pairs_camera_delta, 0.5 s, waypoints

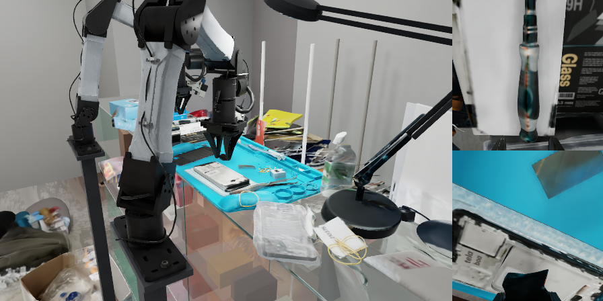R -8 11 877, -2 96 28, 88 15 -45, 31. L -170 -144 1220, -1 94 34, 54 29 -79, 33. Camera 371, 0 -94 -34

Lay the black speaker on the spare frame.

R: position x=-26 y=+1 z=+5 rotation rx=+2.1 ry=+0.8 rz=-0.6 grip=-3 | L: rotation rx=+0.0 ry=+0.0 rz=-0.1
